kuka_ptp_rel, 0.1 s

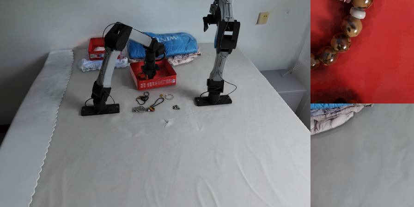R joints -13 78 99 -84 -7 -11, 277 -353 301, 47 2 -88, -1 -100 -2, 92. L joints -51 118 84 -57 0 -61, 234 16 18, -1 1 -100, 17 -99 -1, 9. Camera -1049 153 856, 78 -10 -62, -13 -99 0

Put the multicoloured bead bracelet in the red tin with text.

L: PTP_REL {A1 0.00, A2 -0.06, A3 -0.09, A4 0.07, A5 0.00, A6 0.00}
L: GRIP(2.9)
